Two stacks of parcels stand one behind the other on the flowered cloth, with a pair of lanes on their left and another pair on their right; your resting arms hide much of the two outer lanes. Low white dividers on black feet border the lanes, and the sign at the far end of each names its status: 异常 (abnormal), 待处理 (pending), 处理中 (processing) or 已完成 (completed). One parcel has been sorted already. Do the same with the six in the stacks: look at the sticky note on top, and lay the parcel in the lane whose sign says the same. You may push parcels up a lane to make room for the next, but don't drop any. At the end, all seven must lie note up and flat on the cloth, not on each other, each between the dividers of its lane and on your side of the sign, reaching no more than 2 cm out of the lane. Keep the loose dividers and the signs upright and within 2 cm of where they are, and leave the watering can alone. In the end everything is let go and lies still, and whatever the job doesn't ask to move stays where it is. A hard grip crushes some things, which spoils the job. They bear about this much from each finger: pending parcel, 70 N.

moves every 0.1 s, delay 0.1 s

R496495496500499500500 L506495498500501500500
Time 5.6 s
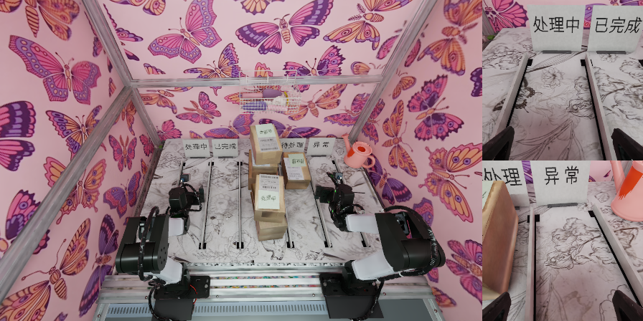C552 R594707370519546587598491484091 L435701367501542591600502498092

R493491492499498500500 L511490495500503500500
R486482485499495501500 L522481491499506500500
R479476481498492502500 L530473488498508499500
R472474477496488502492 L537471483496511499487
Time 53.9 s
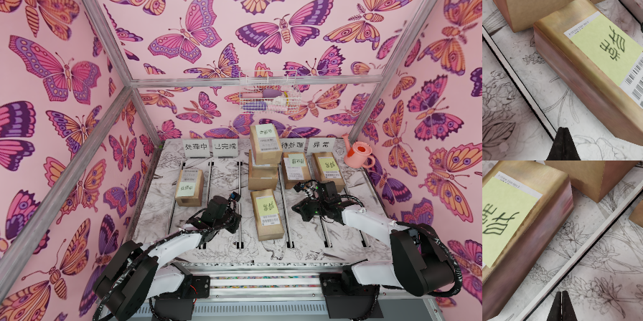C552 R551710342447576538570514570000 L491704334557569543575477438000

R490510486499488504500 L502514500499497502500
R490511486499488504500 L502516499499497502500
R492510487499490504500 L501515499499498503500
R495506488499492504500 L499513499499498503500
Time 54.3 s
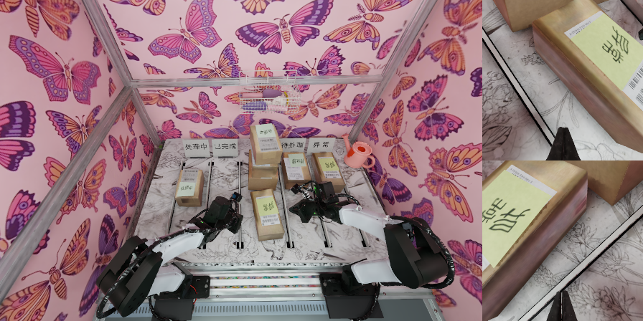C552 R548712341442574534563515576000 L492706334557569544576476439000

R497504488499494503500 L498510499500498503500
R498504488498495502500 L498509499
R500505488497496502500 L498509498
R500506488497497501500 L497510497
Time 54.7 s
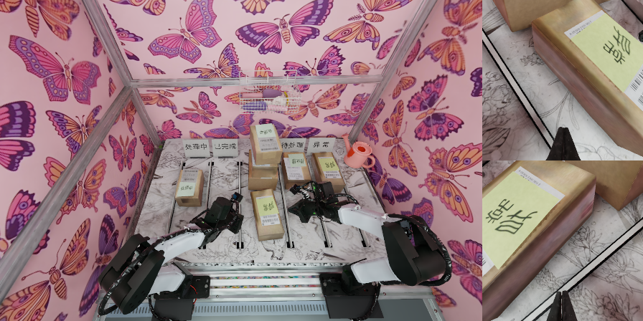C552 R547712341439572533561515578000 L493706335557569545576477440000

R501505490497498501500 L497509497
R501504493 L498506498
R501501497 L499502500
R500501497
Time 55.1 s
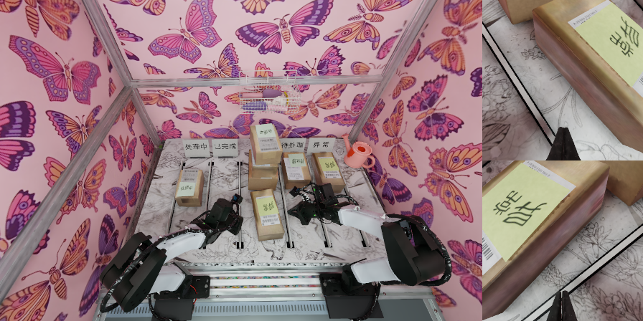C552 R546713338437572530558517580000 L492708334555571545577478441000

R501501498
R501501498
hold
hold
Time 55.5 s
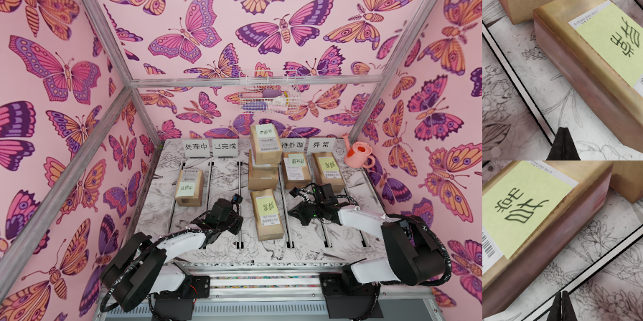C552 R546713338437572529558518580000 L492708334554571545578478441000

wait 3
R499500502499503499500 L502501499
R497501502498506499500 L504501499
R493503505496512497500 L508501499500501500500
R489505506495518496500 L511501499
R487506510494523495500 L513499500
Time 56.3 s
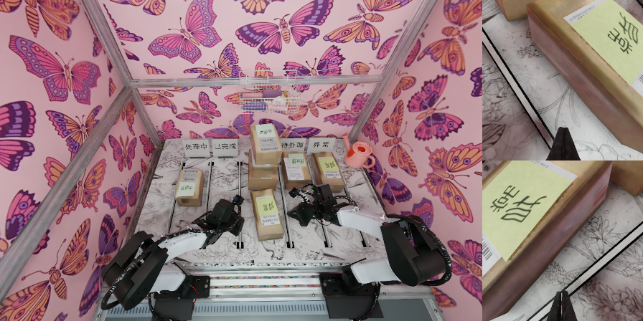C552 R545714337440574529561520576000 L494709333555572544577478440000

R488507513494527494500 L516497502501500498500
R490508515494530494500 L516495504
R492508517494530494500 L517492506502500497500
R495504518496525495500 L515490508503500497500
